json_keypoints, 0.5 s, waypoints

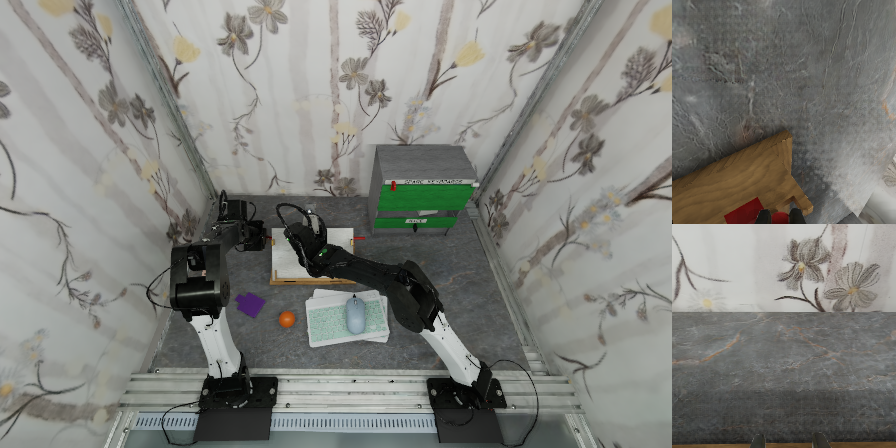R 466 129 160, 94 2 -35, 2 -100 0, 21. L 475 300 69, 51 -27 -82, 85 1 53, 10. Camera -107 61 878, 63 -1 -78, 0 -100 2
{"right": {"points": [353.4, 126.9, 201.8, 465.6, 149.4, 160.4, 466.3, 108.8, 160.3]}, "left": {"points": [414.1, 332.8, 167.4, 487.8, 300.4, 77.2, 462.7, 300.1, 61.6]}}

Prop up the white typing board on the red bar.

{"right": {"points": [353.1, 128.7, 200.2, 465.4, 150.5, 159.1, 466.2, 112.0, 158.9]}, "left": {"points": [403.0, 333.2, 170.9, 473.1, 300.0, 78.8, 456.1, 299.7, 68.2]}}
